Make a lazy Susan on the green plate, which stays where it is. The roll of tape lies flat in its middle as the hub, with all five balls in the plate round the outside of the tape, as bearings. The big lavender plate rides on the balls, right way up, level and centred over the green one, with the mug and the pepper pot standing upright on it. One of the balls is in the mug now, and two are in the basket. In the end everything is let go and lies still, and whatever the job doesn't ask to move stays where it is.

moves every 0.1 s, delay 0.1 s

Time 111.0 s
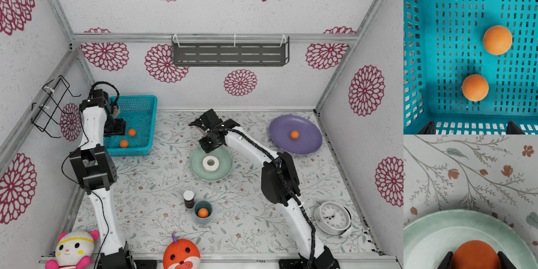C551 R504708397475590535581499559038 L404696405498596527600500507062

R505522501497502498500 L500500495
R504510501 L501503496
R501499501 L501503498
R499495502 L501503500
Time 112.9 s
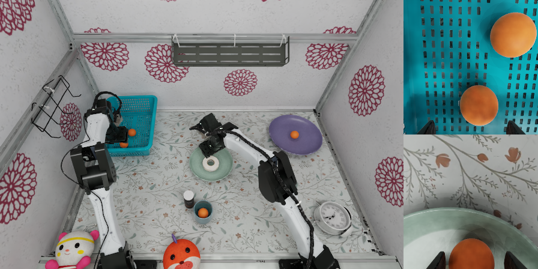C551 R506713396478592531582500558052 L404711406499597526600499507062

R508445491501502500500 L506525504499500500500
R522431500505506503500 L506519501
R538425507507509505500 L504511502
R562445514506513504500 L504504501
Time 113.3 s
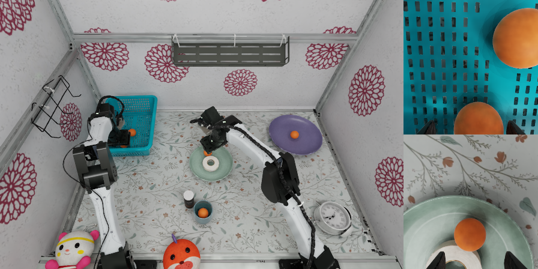C551 R510697396477591535584500555052 L404717407500597525600499506062

R578471518503516502500 L504501502
R586499516499517499500 L504501501
R582511517498516499500 L504500501
R579510515498515499510 L503501501500500500470
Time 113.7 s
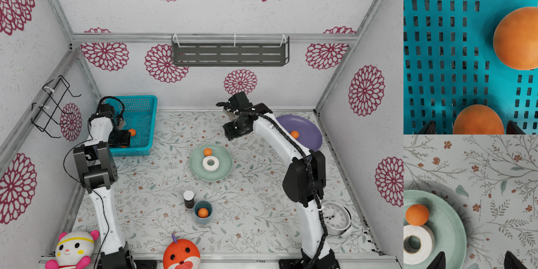C551 R538690402484591539593500537052 L405717407499597525600499506062

R577503516500514500510 L502501500500500500470
R576497516501514500506 L500501499500500500483
R576497515501513500500 L500501499500499500494
R576499513500513500500 L501488495500500500494
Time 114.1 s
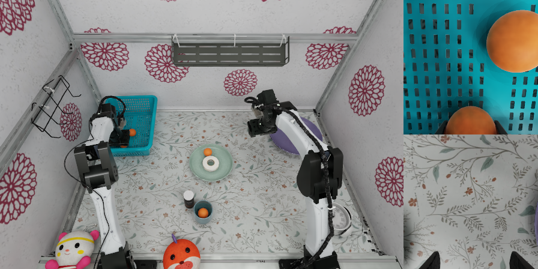C551 R566691407493592539599500517062 L405717408500597525600499506038

R576501512499512500500 L502475491500500500494
R576503513499512500500 L503451487502501501504
R576506515498513499500 L504427484504502501500
R574518520497513499500 L505404488509502503500
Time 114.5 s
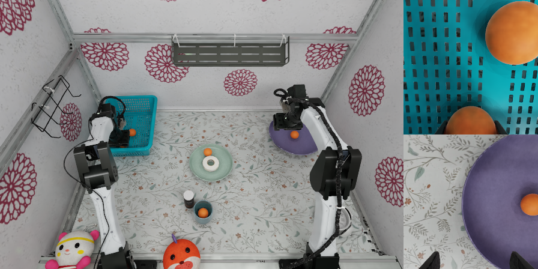C551 R593687412501590543600500498062 L406713405500597523600499506038

R571529522497513500500 L505391493513503504500
R548540517496509500500 L521398494515506504500
R527546511495505500500 L538412491515510504500
R506536506496501500500 L560444483509514502500
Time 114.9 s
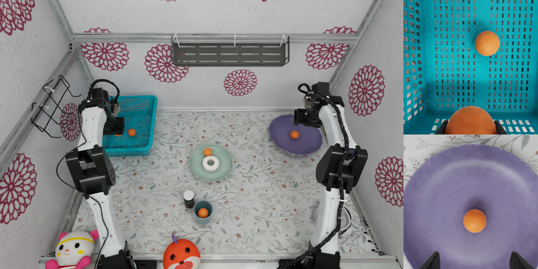C551 R615694417507591541599500483062 L410686405498593537600501503038

R496523507 L572470480506516502500
R494515506 L576490478503516501500
R494514505 L574498479502515500500
R494515504 L571496482503514500500
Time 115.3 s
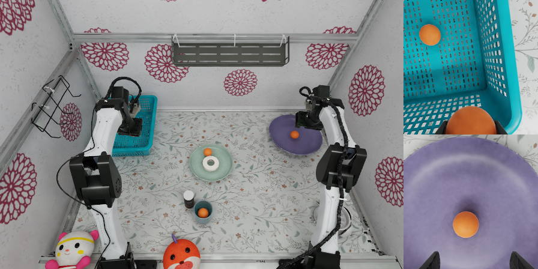C551 R615696419507591541599500483062 L436685395504594534599501484038

R494515502 L569492483505513500500
R495514501 L570492482505513500500
R497512499 L570492481505512499500
R499506499 L570493482504512499500
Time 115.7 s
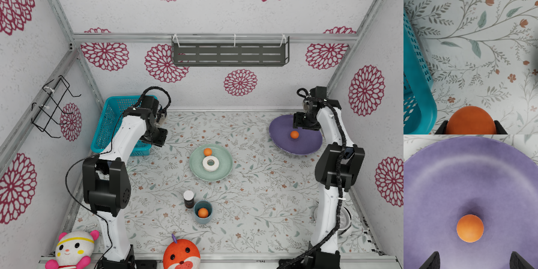C551 R614699419507591540599500484062 L461689387511595530594500467038

L569495482503512499500
R501498500 L570496483504512499500
R501498500 L570499483503513499500
R501498500 L568507485503513499500
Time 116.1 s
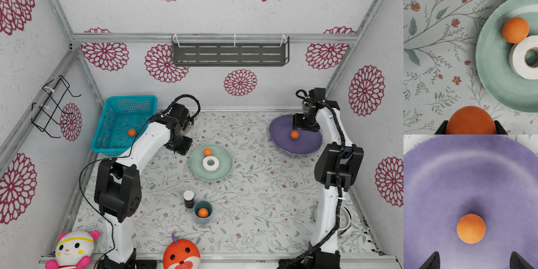C551 R613700419507591540599500484062 L486691379517595528587499451038

R501498500 L567515489503513499500
R501498500 L544523495502510500500
R501498500 L524525498501506500500
L507514504502502500500
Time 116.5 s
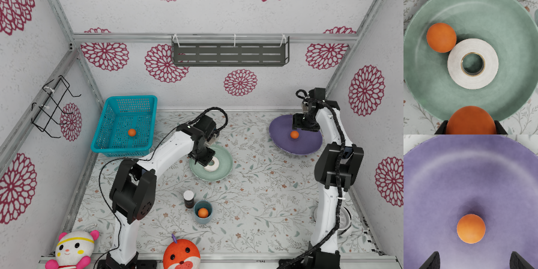C551 R613700419507591540599500484062 L504699373520595523580498439038

L499505506
L500499507
L499497506
L498497505
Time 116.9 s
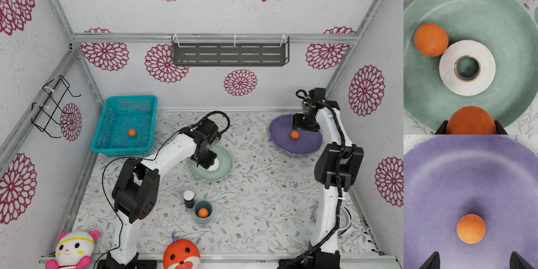C551 R613700419507591540599500484062 L504701373520595524579498439038

L498498505
L498498504
L498498504
L498498503
L498498503
L499498502
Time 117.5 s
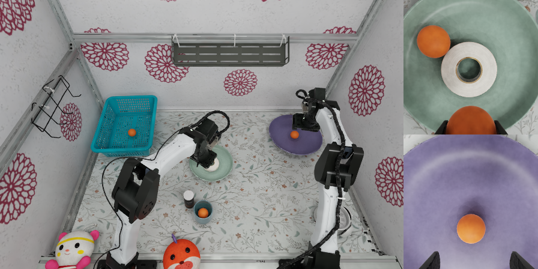C551 R613700419507591540599500484062 L504701374520595524580499440038

L500498502
L501498501
L501498501
L501498501
